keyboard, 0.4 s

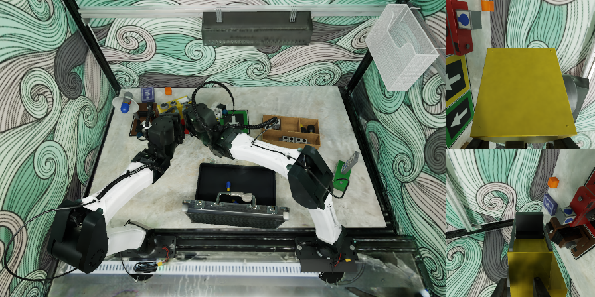R -137 642 550, -49 27 83, 6 96 -27, 20. L -176 656 532, 4 28 96, -6 -96 28, 53. Camera 888, -1 85 52, 100 2 0

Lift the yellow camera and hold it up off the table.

R> x1 L> f1 x17
